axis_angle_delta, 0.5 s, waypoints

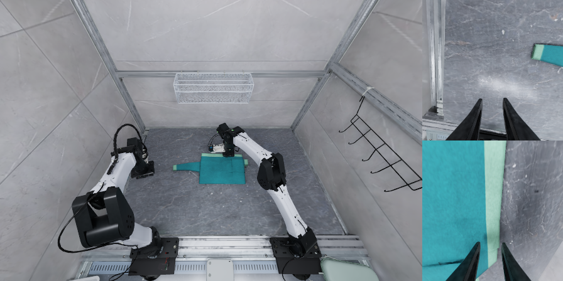R 474 -39 46, 22 2 -98, 98 -3 22, 34. L 296 383 113, 15 4 -99, 25 -97 0, 33. Camera -47 64 799, 64 0 -77, 0 -100 0

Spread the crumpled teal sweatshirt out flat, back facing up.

right position: 0.7 0.1 0.7; rotation: -0.09 -0.86 0.50 2.6; gripper: 3.4
left gripper: 3.4
